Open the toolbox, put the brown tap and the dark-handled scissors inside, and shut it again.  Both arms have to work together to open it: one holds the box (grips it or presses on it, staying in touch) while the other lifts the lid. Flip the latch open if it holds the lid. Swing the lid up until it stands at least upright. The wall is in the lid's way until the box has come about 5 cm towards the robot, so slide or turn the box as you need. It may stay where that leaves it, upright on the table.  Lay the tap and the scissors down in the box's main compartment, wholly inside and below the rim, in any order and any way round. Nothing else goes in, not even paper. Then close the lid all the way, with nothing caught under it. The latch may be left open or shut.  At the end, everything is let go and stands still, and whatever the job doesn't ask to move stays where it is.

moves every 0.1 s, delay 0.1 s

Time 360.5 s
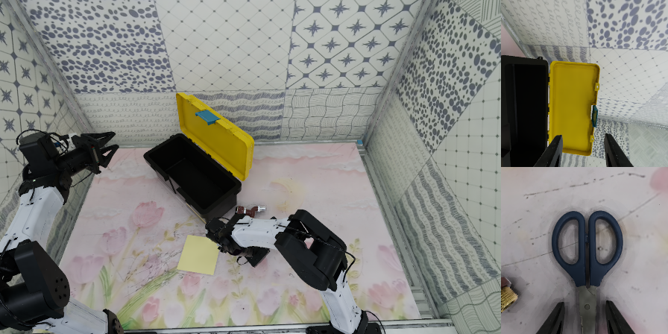C551 R505723344539587530562500422039 L398646396548523585511403521041

R504503500
R505503500
R505502500
R504502500
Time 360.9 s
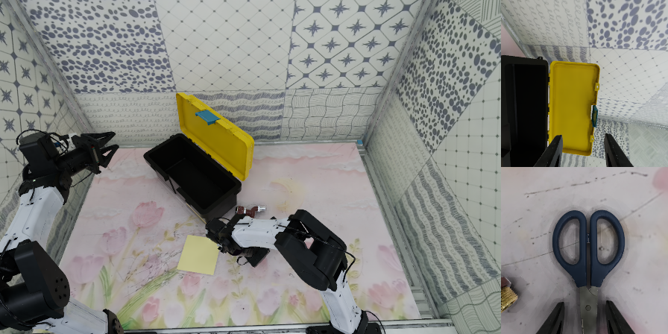C551 R505724344538587531563500422039 L398646396548523585511403521041

R503502500
R502502499
R502502499
R501502499
